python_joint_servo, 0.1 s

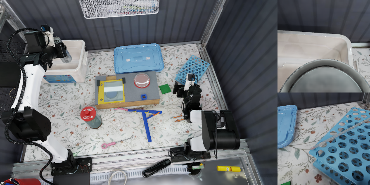R joints -5 84 17 46 0 4, 371 -339 95, 93 -9 -36, -13 -99 -8, 93. L joints 2 107 107 -36 5 0, 540 312 290, 81 -5 -58, -3 -100 4, 56. Camera -91 -49 923, 46 -3 -89, -10 -99 -2
right.servo_j([-0.089, 1.459, 0.295, 0.811, 0.002, 0.077])
right.gripper.move(0.093)
left.servo_j([0.040, 1.863, 1.861, -0.620, 0.083, 0.006])
left.gripper.move(0.056)

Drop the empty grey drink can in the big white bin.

left.servo_j([0.063, 1.911, 1.881, -0.558, 0.065, 0.055])
left.gripper.move(0.054)
